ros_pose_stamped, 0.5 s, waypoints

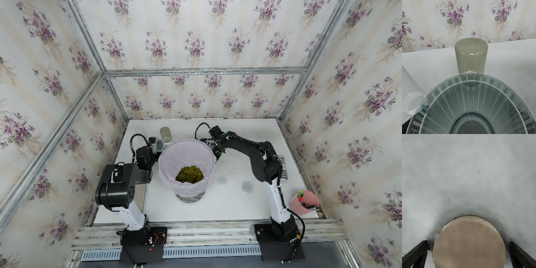R 417 -28 15, 16 28 -95, 87 -49 0, 92. L 434 285 97, 93 -17 -33, -18 -98 0, 92. Camera -127 53 878, 64 -2 -77, -2 -100 0
right_pose: {position: {x: 0.4174, y: -0.0278, z: 0.0154}, orientation: {x: -0.851, y: -0.498, z: -0.142, w: 0.082}}
right_gripper: {position: 0.0922}
left_pose: {position: {x: 0.4338, y: 0.2852, z: 0.0969}, orientation: {x: 0.811, y: -0.074, z: 0.578, w: 0.051}}
left_gripper: {position: 0.0916}

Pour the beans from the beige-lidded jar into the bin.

right_pose: {position: {x: 0.4167, y: -0.0294, z: 0.0256}, orientation: {x: -0.851, y: -0.497, z: -0.144, w: 0.086}}
right_gripper: {position: 0.0932}
left_pose: {position: {x: 0.4248, y: 0.2865, z: 0.0954}, orientation: {x: 0.819, y: -0.069, z: 0.567, w: 0.054}}
left_gripper: {position: 0.0928}
